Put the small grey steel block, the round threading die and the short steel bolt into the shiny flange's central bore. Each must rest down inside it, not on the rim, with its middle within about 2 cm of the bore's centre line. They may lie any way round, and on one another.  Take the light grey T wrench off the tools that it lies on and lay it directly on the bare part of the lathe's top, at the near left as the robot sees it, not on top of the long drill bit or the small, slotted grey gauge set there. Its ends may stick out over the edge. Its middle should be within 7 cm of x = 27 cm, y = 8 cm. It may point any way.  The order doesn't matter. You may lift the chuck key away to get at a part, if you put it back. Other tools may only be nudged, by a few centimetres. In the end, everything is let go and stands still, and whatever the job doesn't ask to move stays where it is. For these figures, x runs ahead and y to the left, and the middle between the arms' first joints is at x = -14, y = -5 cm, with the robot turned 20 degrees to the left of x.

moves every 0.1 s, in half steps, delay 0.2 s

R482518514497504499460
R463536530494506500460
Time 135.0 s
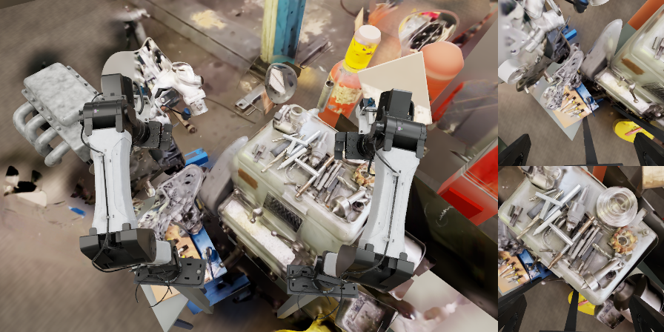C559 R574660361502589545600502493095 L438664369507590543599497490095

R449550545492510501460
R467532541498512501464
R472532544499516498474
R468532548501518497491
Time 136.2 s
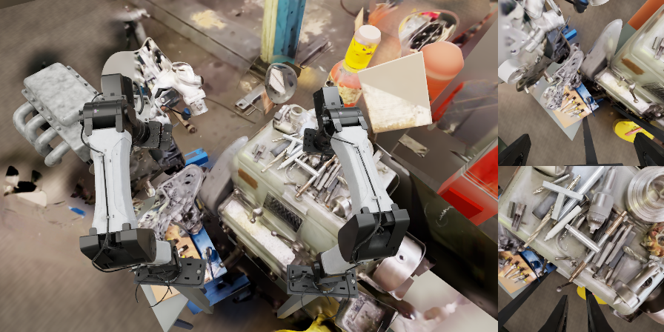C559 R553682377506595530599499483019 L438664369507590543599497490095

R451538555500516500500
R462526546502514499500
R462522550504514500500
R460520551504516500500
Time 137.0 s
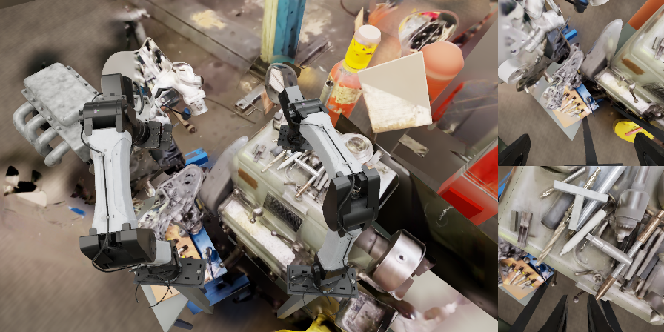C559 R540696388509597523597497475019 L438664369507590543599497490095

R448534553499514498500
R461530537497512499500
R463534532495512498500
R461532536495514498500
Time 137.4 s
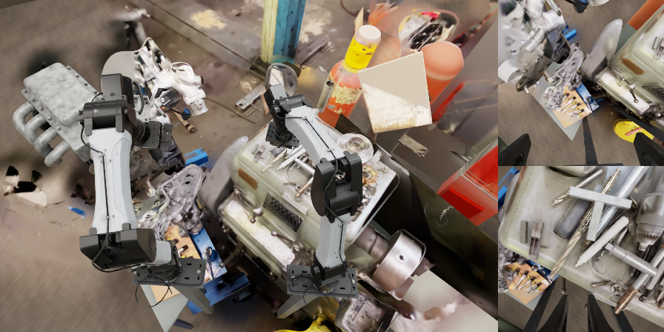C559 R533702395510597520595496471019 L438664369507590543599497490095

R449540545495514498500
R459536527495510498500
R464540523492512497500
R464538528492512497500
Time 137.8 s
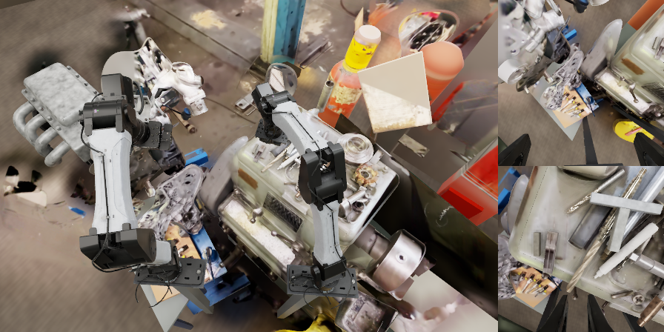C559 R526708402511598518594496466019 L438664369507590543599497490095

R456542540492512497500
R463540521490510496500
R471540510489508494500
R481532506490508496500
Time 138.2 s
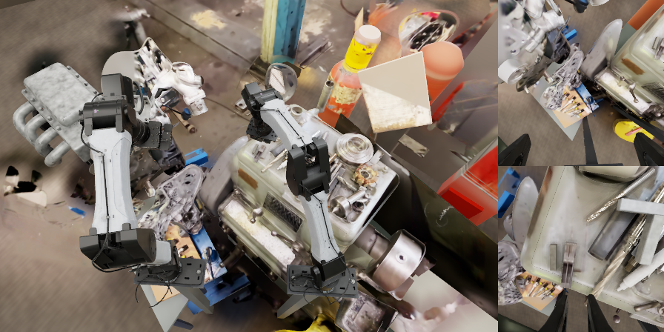C559 R519715409511598515592496462019 L438664369507590543599497490095

R482526509492508497500
R483528507492506497500
R487528499490506496500
R487524495490504496500
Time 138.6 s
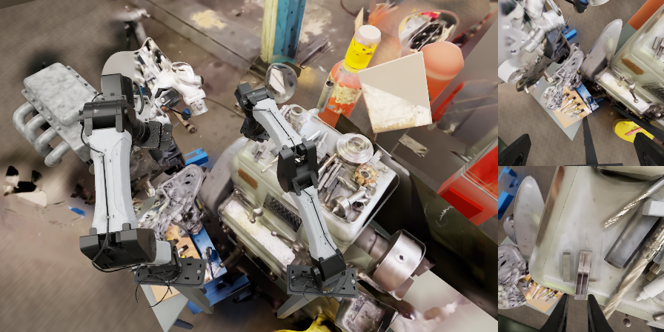C559 R516718412512598513591495459019 L438664369507590543599497490095

R491522493491502495500
R493520488490502496500
R493520488490502496500
R491522489495502498500
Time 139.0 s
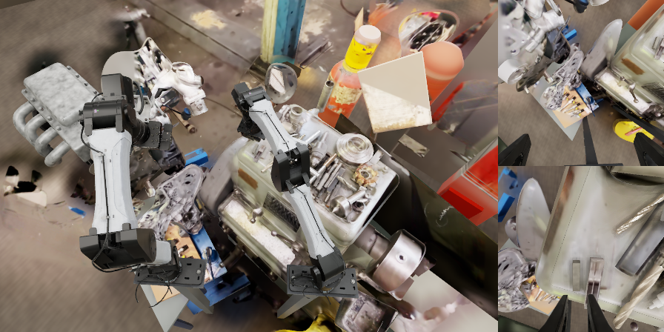C559 R514721415512598513590495458019 L438664369507590543599497490095

R494520485492502497500
R496516484494502496500
R495512489
R496512491
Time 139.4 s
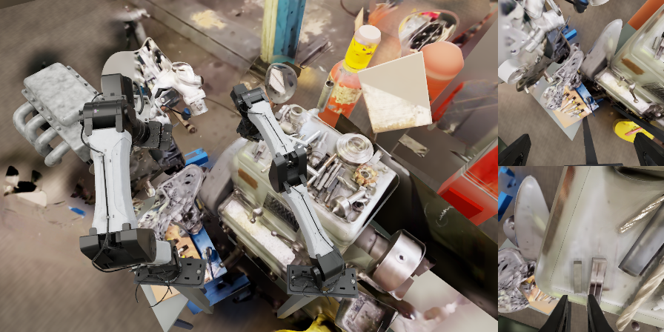C559 R514722414512599512590494457019 L438664369507590543599497490095

R496512491
R497512493
R499510492
R500506496
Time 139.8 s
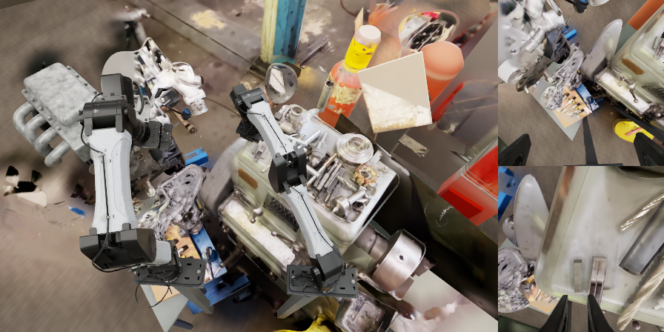C559 R513723414513599511590493457019 L438664369507590543599497490095

hold
hold
hold
hold
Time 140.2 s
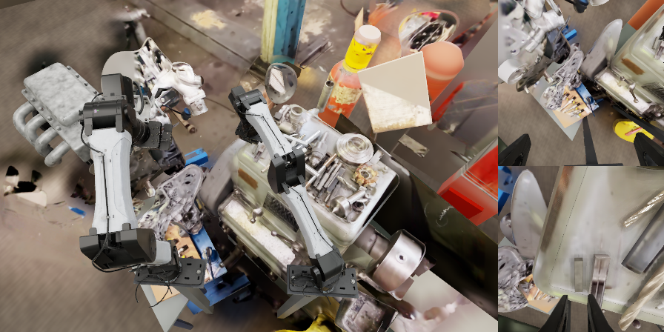C559 R513724413513599510590493457019 L438664369507590543599497490095

hold
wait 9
R501518497505498502500
R501532497510498504500
R497524503520496507500
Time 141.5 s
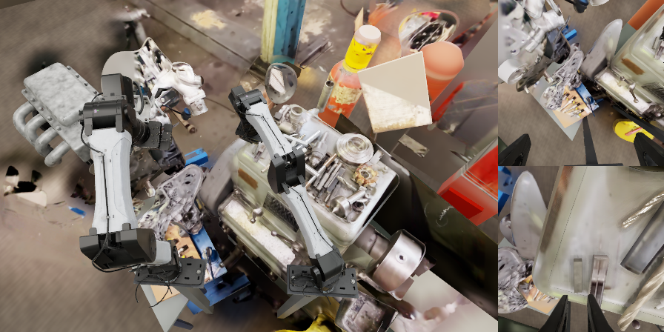C559 R513726413515599509590491457019 L438664369507590543599497490095

R477484544542496518500
R470470553540496518500
R476476547529496514500
R479482539522496511500
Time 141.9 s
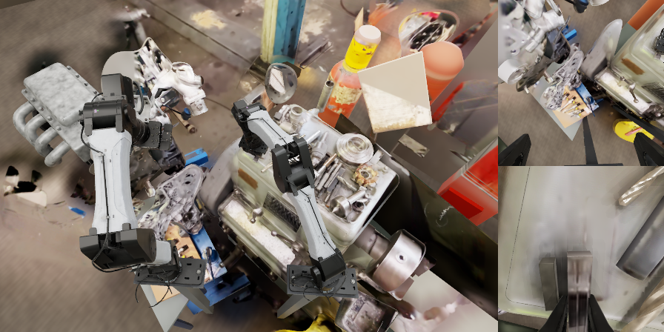C559 R516734409515598510590491457019 L438664369507590543599497490095

R486488525516496507500
R493494514510496504500
R495500513508496503500
R495504515508496503500
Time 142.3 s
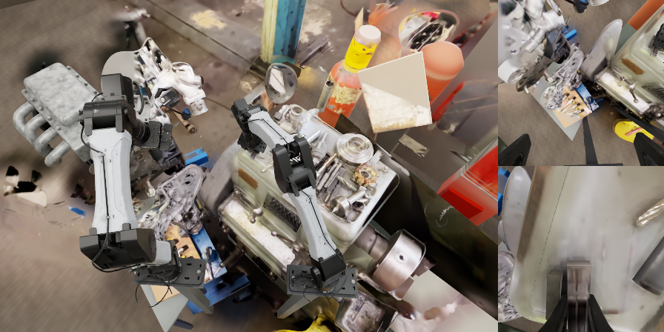C559 R514734411513598515590495457019 L438664369507590543599497490095

R495504515508496503500
R495504513508498503500
R496504512508498503500
R496504512508498503500
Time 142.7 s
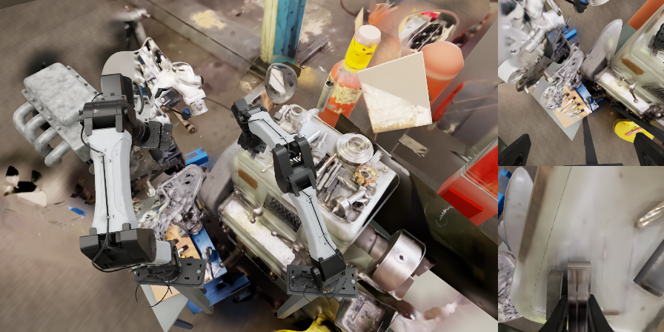C559 R514734412512598515590495457019 L438664369507590543599497490095

R496502512506498504500
R496504512506498504500
R496504510505498502500
R497504508
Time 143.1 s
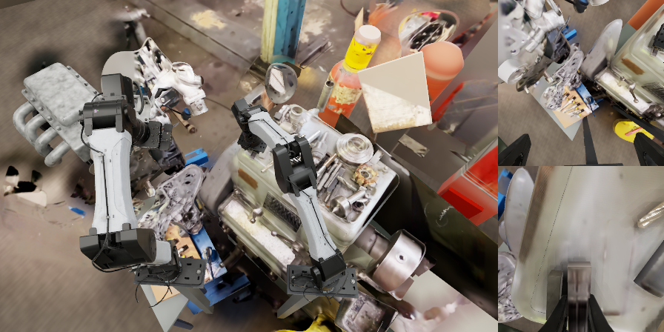C559 R514734412512598517590496457019 L438664369507590543599497490095

R497504508
R499504507
R498504505
R499504503
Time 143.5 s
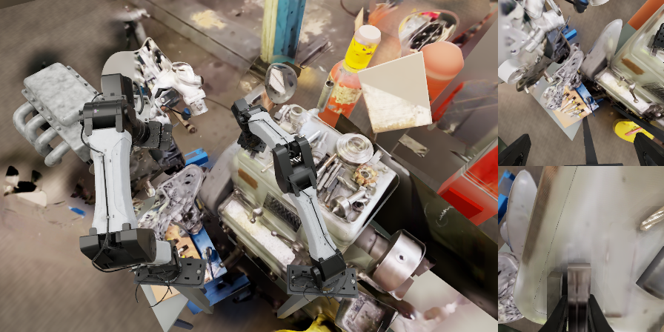C559 R514734413511598518590497457019 L438664369507590543599497490095

hold
hold
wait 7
R501504502501500502481
R501504502501500502481
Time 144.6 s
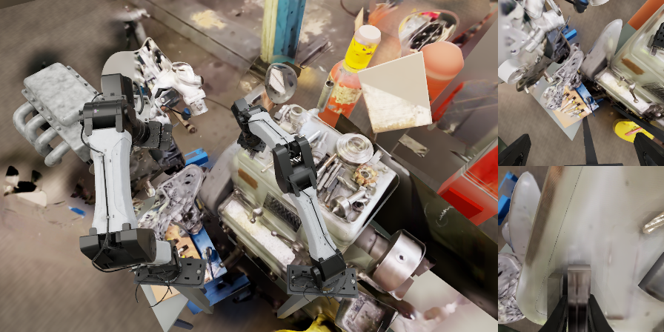C559 R514734413511598518591497458019 L438664369507590543599497490095

R499504498500500500483
R497504499500500500484
R499504498500500500484
R498484494
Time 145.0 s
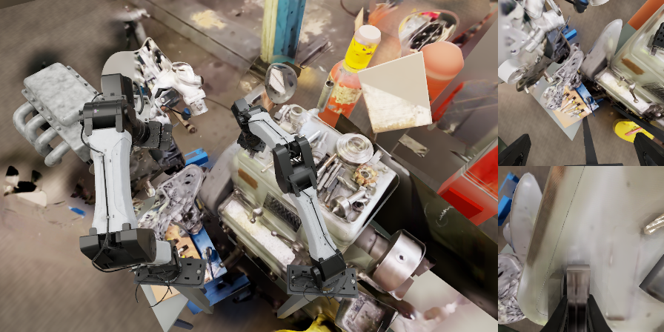C559 R514734413511598519591498458017 L438664369507590543599497490095

R496464491
R493436483
R491408478
R492410480
R492418486
R497434488
R498438490
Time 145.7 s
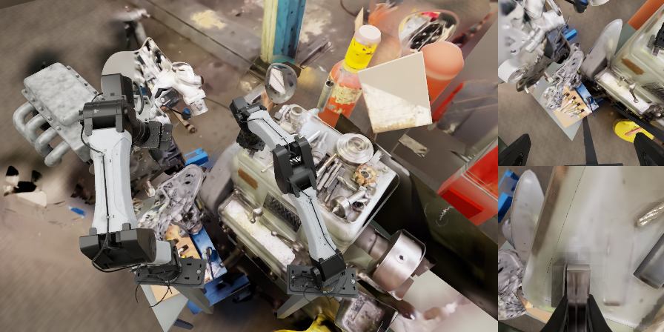C559 R513730411512598517591496459017 L438664369507590543599497490095

R496438495505502502490
R497438497506502504490
R496442500506502504490
R496458500505502502490
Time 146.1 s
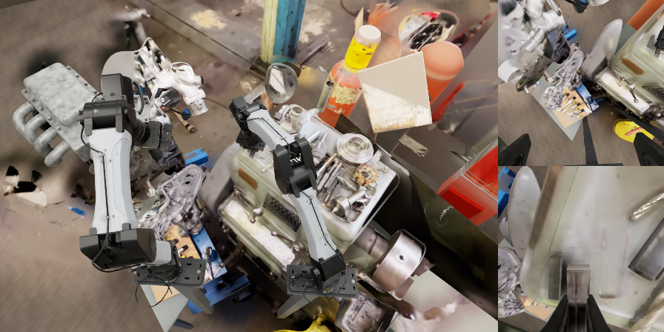C559 R513728410512598516591496459017 L438664369507590543599497490095

R497482499
R500506496
R502516495
R502514499
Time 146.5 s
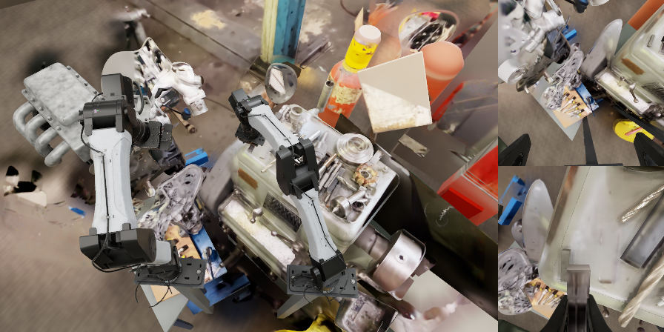C559 R512721411511598519591499458017 L438664369507590543599497490095

R502514499
R502514499
R502514499
R502514499
R502514499
R502514499
R502514499
R500512500
R500510500
R501508502
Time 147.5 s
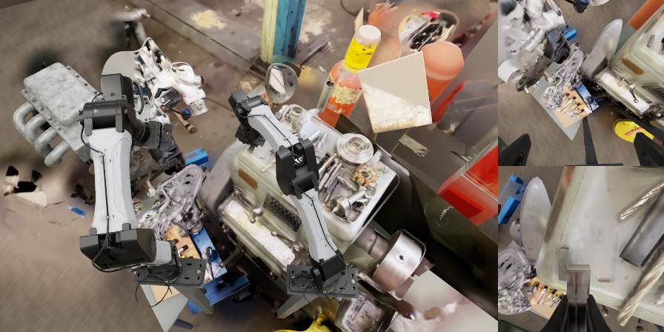C559 R512721410511598519591498458017 L438664369507590543599497490095

R501506502
hold
hold
hold
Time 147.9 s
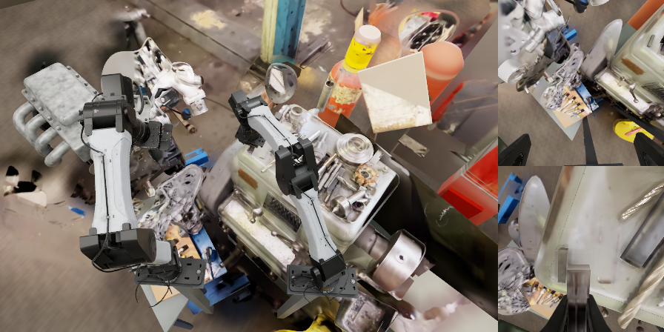C559 R512722410511598518591497458017 L438664369507590543599497490095

hold
R516514496500504500490
R529528490500506500490
R527522491500506500490
R522500502508508503490
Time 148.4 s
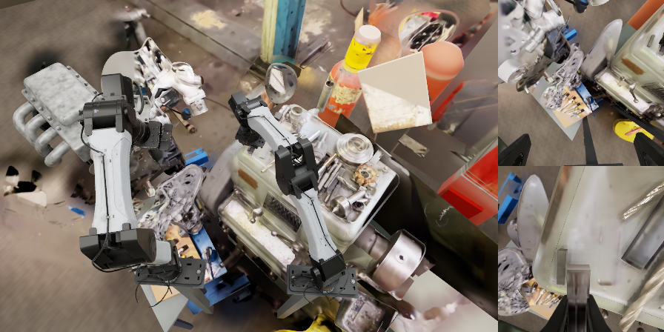C559 R514728408513598515591494458017 L438664369507590543599497490095

R512480519516510507490
R510482513514510507490
R507478512513508505490
R509484511509506505490
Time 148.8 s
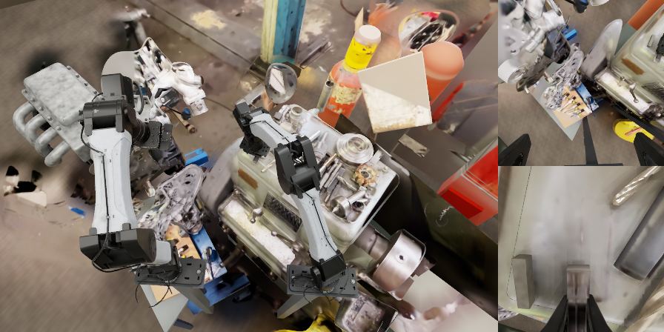C559 R517734407514598514589493455017 L438664369507590543599497490095

R508490510508506503490
R509496507506504504490
R508500503503504503490
R508506503
